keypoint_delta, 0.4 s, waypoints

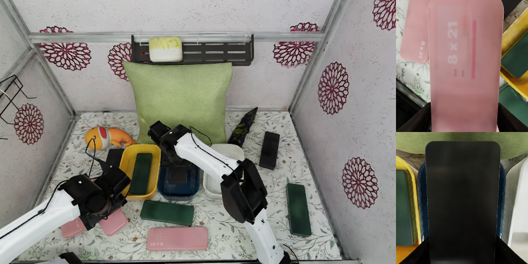R -75 750 472, 1 95 31, 100 -1 -1, 70. L -305 745 286, -22 95 24, 75 0 66, 76. Camera 878, 0 77 64, 100 0 0

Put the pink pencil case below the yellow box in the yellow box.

R499557495541498502459499502 L516500557493500472539500550
